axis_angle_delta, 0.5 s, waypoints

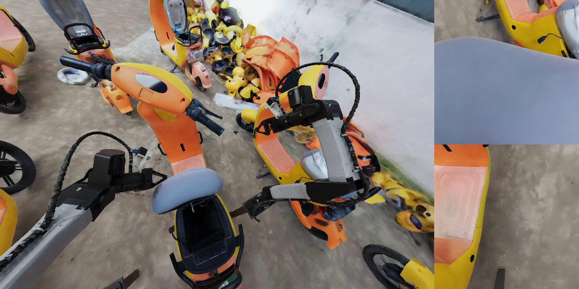R 270 -425 932, 45 1 -89, -1 -100 -1, 93. L 263 50 818, -5 -87 -49, -35 -44 82, 0. Camera 58 76 1355, 40 -44 -80, -47 -85 24

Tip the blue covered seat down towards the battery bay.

left position: -0.5 -0.8 0.3; rotation: -0.24 0.73 -0.64 6.0
